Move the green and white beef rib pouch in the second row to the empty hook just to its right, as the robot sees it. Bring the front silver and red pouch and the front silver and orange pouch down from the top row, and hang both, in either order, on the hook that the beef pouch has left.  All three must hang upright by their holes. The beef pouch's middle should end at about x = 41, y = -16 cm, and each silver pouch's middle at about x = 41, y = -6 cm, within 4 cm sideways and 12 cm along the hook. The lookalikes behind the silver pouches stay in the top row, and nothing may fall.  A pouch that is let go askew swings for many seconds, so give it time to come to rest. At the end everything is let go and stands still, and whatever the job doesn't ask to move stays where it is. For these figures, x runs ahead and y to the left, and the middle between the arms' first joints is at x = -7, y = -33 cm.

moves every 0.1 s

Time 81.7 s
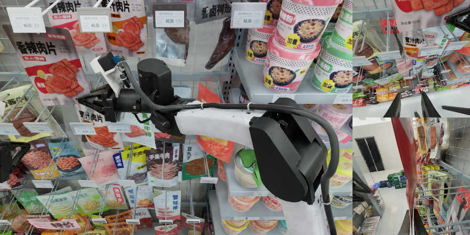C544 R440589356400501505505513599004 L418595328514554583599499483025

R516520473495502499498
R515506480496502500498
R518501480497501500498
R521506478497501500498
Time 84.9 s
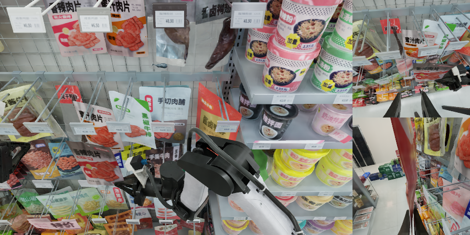C544 R452660344402507516517515597004 L418595328514554583599499483025

R507518516497498499498
R508521514497498499498
R508522512497497499498
R508523511496497499498
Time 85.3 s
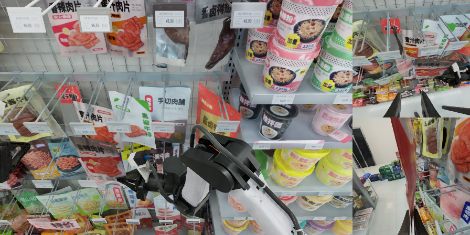C544 R453659348401506516516514598004 L418595328514554583599499483025

R507521511496497499498
R506520509496498498498
R505520506496498498498
R504521505496499498498
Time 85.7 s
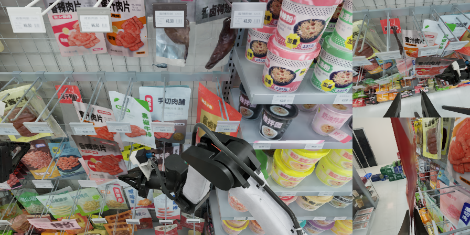C544 R454659349401504513514514598004 L418595328514554583599499483025

R504521505496499497498
R505521505496500497498
R505521505496500497498
R505519505496500497498
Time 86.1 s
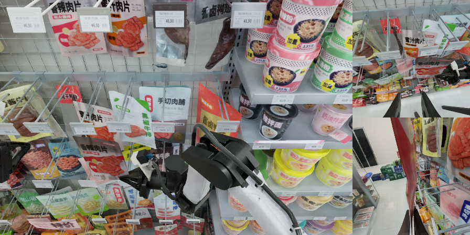C544 R455662350401506513514515598004 L418595328514554583599499483025

R503512502497500498498
R500504501
hold
hold
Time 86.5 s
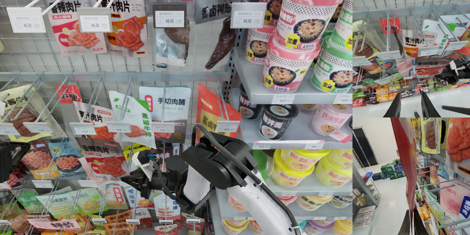C544 R455664351401507513514517598003 L418595328514554583599499483025

R500502499
R500502499
hold
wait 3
R496500506500499500498
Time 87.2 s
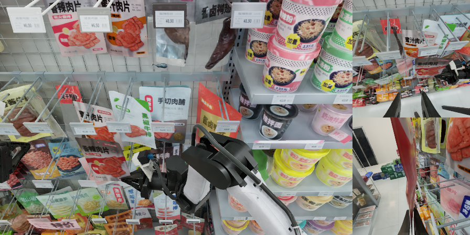C544 R455664351401507513514517597003 L418595328514554583599499483025

R491500512500498500498
R488498517501497501498
R489497520501496501498
R490495518501496501498
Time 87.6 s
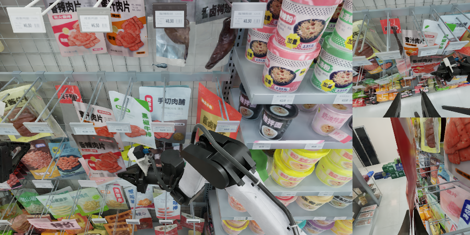C544 R451665356401508510511519598003 L418595328514554583599499483025

R491492514501497501498
R491487508502497501498
R491483505
R494479504
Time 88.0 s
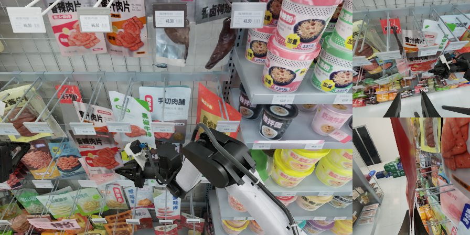C544 R448665359401510508510520597003 L418595328514554583599499483025

R495472504503500503498
R496465504504500504498
R496460505505500504498
R496458506505500504498
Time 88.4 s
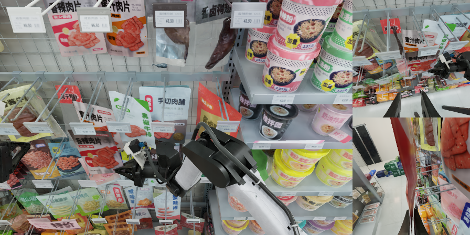C544 R448664359401511508510522597003 L418595328514554583599499483025

R497459507505500505498
R498465506505500504498
R499470505504500504498
R499471505504500504498
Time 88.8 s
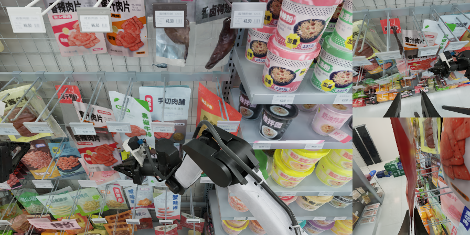C544 R448662359401511507510521597003 L418595328514554583599499483025

R499470505505500504498
R499470505505500504498
R499470505505500504498
R499474504504500504498
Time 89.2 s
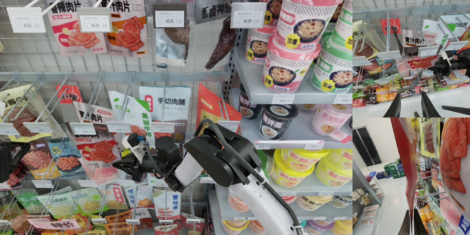C544 R447658360401509508509520598003 L418595328514554583599499483025

R500485502503500502498
R501495501
hold
R501502499
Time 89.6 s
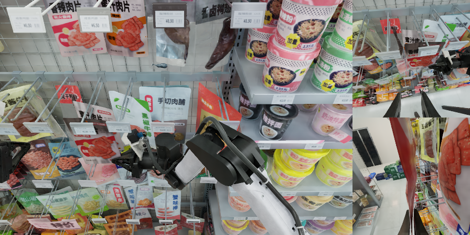C544 R447654361401507508509518598003 L418595328514554583599499483025

R501502499
R501503499
R501503499
R501502499
hold
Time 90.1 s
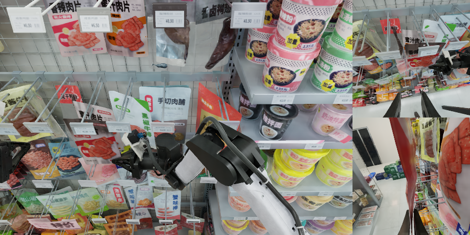C544 R447654361401507508509517598003 L418595328514554583599499483025

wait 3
R500500502
R500500503
R501500505
R501500506
R500500507
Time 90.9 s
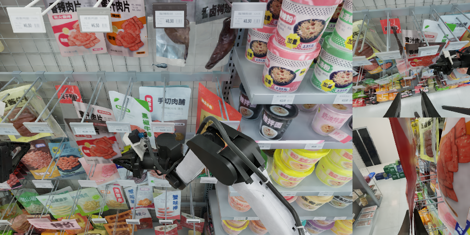C544 R448654361401507508509517598003 L418595328514554583599499483025

R499501507
R499501509
R498502510
R498503511
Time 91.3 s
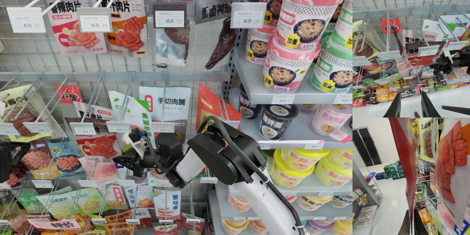C544 R448653362401507507508517598003 L418595328514554583599499483025

R498505511
R499507509
R499508508
R500509507
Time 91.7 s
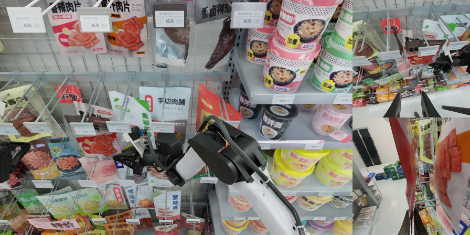C544 R448653363400506507508516598003 L418595328514554583599499483025

R499510506
R499509506
R499509506
R500509505
R500509504
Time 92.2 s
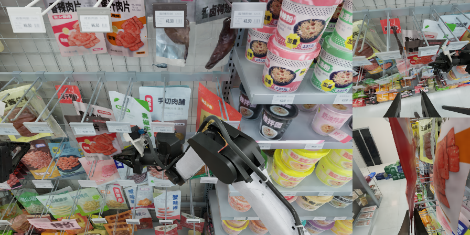C544 R448653364400506506507516598003 L418595328514554583599499483025

R501508503
R500506500
R500505499
R500504499
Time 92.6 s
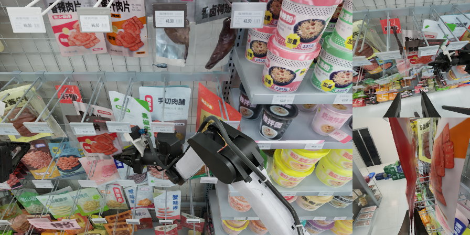C544 R448654365400506507508516598003 L418595328514554583599499483025

R500504499
R500503499
R500501498
hold
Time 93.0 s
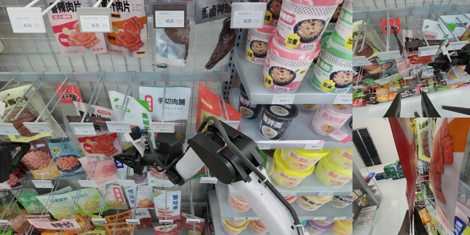C544 R448655365401507507509517598003 L418595328514554583599499483025

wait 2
R499500502
R499500505
R497500506500502502498
R495500506499504503498
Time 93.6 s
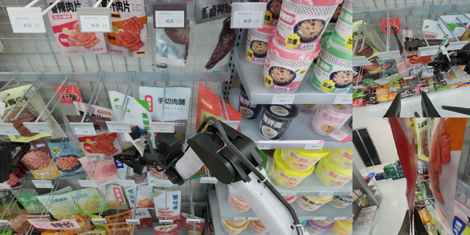C544 R447655366401507508509518598003 L418595328514554583599499483025

R493501505499506504498
R491500503498508505498
R491501503498508505498
R491501504497510505498
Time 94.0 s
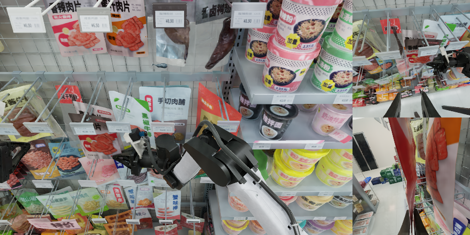C544 R446656367401502514514518597003 L418595328514554583599499483025

R491501504496510505498
R491502503496510504498
R494501504497508503498
R496501503498505502498
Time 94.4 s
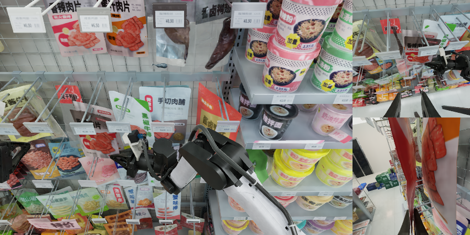C544 R444656367402499521521521596003 L418595328514554583599499483025

R497501502498503501498
R498501501
R498501501
R498501501
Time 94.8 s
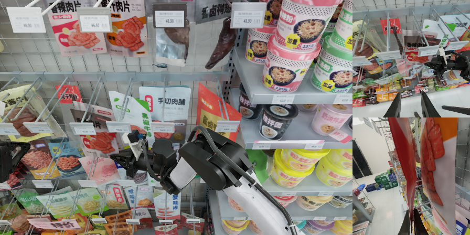C544 R444656368403499523522522595003 L418595328514554583599499483025

R498501501
hold
hold
hold
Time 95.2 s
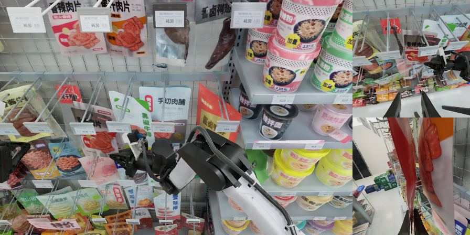C544 R443656368403499524523522595003 L418595328514554583599499483025

hold
R500501498
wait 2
R500501498501499500514
R500501498501499500508
hold
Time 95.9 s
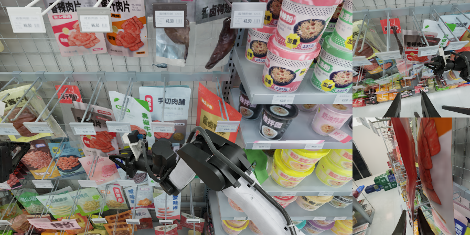C544 R444657368403499524523523594012 L418595328514554583599499483025

R499498498
R499498499
R499498499
R499498499
R506498498500499499500
R513498498500499497500
R520498498500499495500
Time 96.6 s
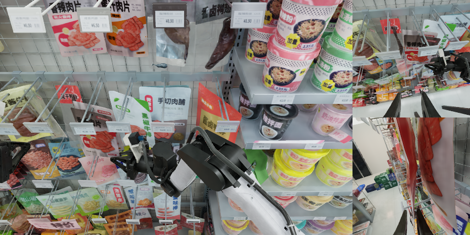C544 R444659367403501524523524594011 L418595328514554583599499483025

R522492497500498495500
R526481501502498496505
R530475503503498496505
R532476496506499493508
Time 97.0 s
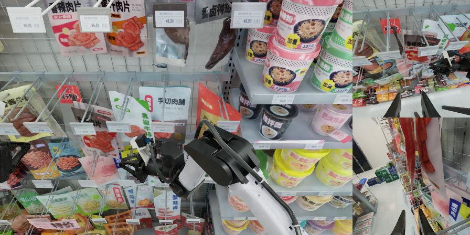C544 R453662364403511522524526594017 L418595328514554583599499483025

R532478489510499491506
R529478482516500491508
R527477480521501490505
R526480478518503490506
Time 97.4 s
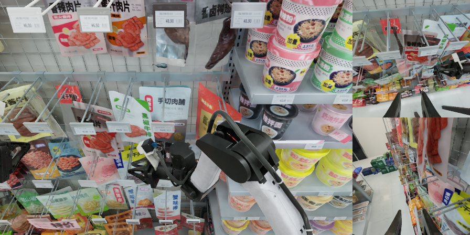C544 R461660358404519522525516596026 L418595328514554583599499483025

R522482480514505491500
R517484481510506493500
R513487482507506495500
R512489486504506496500
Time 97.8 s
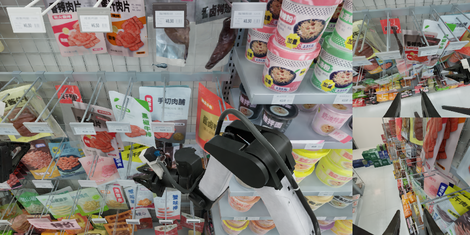C544 R468658350408526528530504595029 L418595328514554583599499483025

R510488490503505497500
R508486492503505498500
R507486493503504499500
R507489492502504499500
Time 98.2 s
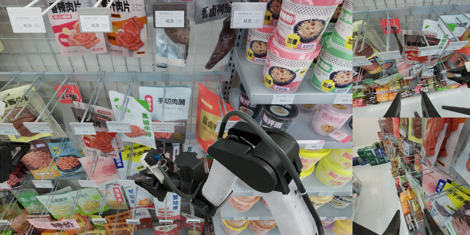C544 R469657347409529531534503594029 L418595328514554583599499483025

R508490492502503499500
R507488492502503499500
R506486494502503500500
R504486496502502500500
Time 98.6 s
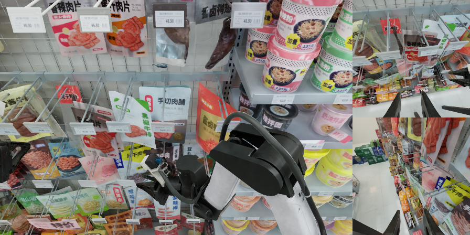C544 R471657345411530533536502593029 L418595328514554583599499483025

R503489498
R503491498
R503491498
R503491498
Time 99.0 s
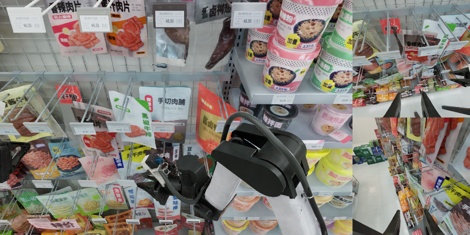C544 R471656345411530534536501593029 L418595328514554583599499483025

R502492499
R501495499
hold
hold
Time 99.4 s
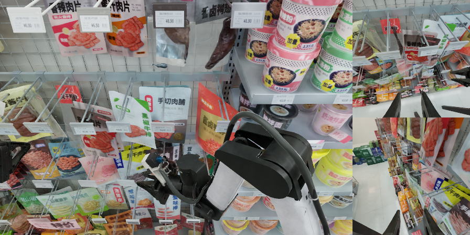C544 R471655344411530535537501593029 L418595328514554583599499483025

hold
hold
hold
hold
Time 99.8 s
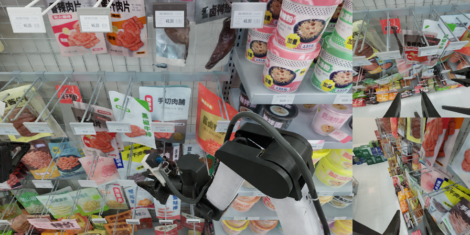C544 R472655344411530535537501593029 L418595328514554583599499483025

hold
hold
hold
hold
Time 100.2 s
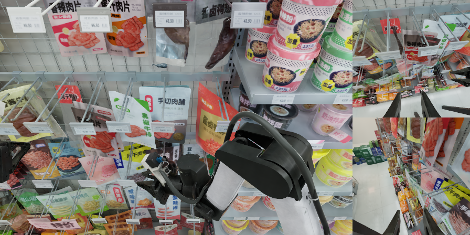C544 R472655344411530535537501593029 L418595328514554583599499483025

hold
hold
hold
hold
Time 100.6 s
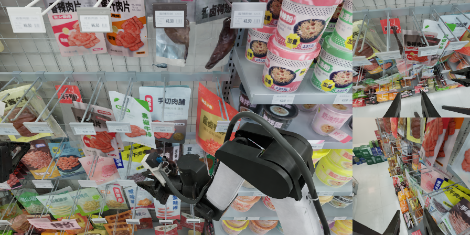C544 R472655344411530535537501593029 L418595328514554583599499483025

done
